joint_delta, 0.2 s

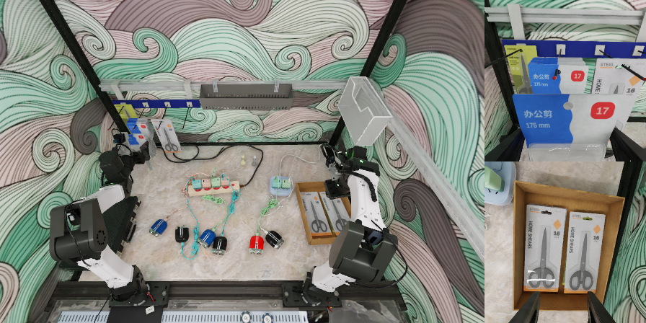R joints -21 90 82 -67 -2 -31, 315 -418 179, 26 -5 -96, 16 -98 10, 46. L joints 14 98 57 39 14 0, 513 390 255, 100 0 -5, 0 -100 1, 84. Camera -108 -69 883, 64 1 -77, 0 -100 -1

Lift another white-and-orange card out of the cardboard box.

R484528522447488512501 L502501505505508502495
